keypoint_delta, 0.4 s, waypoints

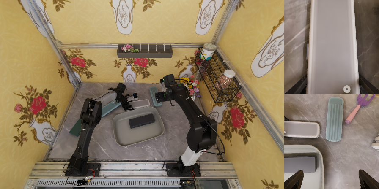R 146 682 537, -13 88 47, 97 1 25, 90. L -94 870 608, 55 83 9, 19 -2 -98, 75. Camera 885, 0 77 64, 100 0 0

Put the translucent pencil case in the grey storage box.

R500500500 L498468500497499513504498485
